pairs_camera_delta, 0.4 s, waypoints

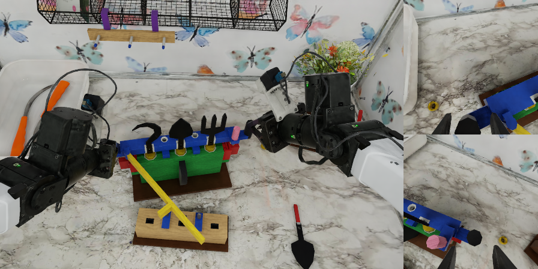R 126 -25 656, -47 -14 87, 83 -41 38, 42. L -203 26 643, 11 -20 97, 98 20 -7, 43. Camera 698, 6 -59 -80

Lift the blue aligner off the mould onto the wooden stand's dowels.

R: position x=-11 y=+7 z=+45 rotation rx=-0.2 ry=+0.3 rz=-0.4 grip=+1 | L: grip=-1
